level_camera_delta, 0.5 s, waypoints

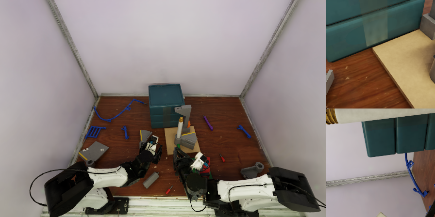R 64 666 302, -30 7 95, -9 99 -10, 21. L -42 770 383, 33 36 87, 93 5 -37, 63. Camera 874, 0 77 64, 100 0 0

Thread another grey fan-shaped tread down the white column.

R500500500500500500499 L444528478492459515501
